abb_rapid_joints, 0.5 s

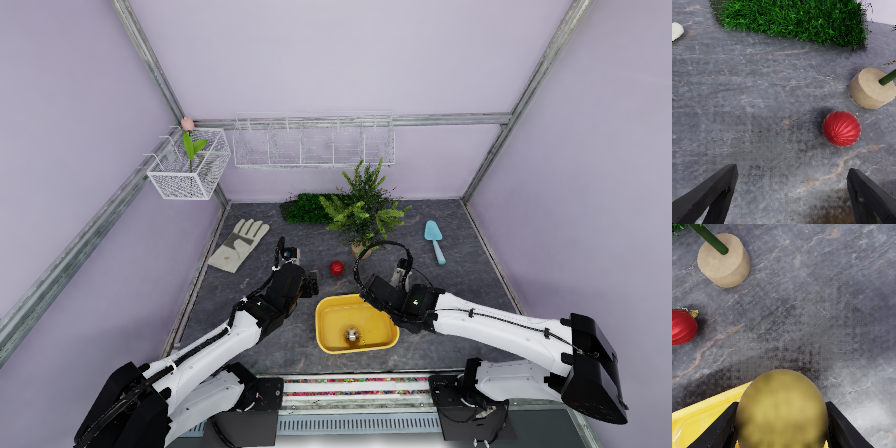R joints 59 81 56 -46 32 72, 231 -103 120, 59 -5 -80, -29 -94 -15, 56. L joints -34 65 31 -4 -16 -26, 300 156 120, 77 -19 -60, -9 -98 19, 78. Camera -52 56 791, 64 -1 -77, -2 -100 0
T_ROB_R: MoveAbsJ [58.5,80.9,55.7,-46.4,32.2,72.3], vmax, fine, tool0;
T_ROB_R: g_MoveTo 56.0;
T_ROB_L: MoveAbsJ [-33.5,65.1,31.1,-4.4,-15.9,-26.3], vmax, fine, tool0;
T_ROB_L: g_MoveTo 78.4;

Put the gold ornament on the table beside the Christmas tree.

T_ROB_R: MoveAbsJ [42.0,75.9,40.7,-14.8,24.8,48.5], vmax, fine, tool0;
T_ROB_R: g_MoveTo 51.1;
T_ROB_L: MoveAbsJ [-33.3,65.1,31.1,-4.4,-15.9,-26.3], vmax, fine, tool0;
T_ROB_L: g_MoveTo 79.4;
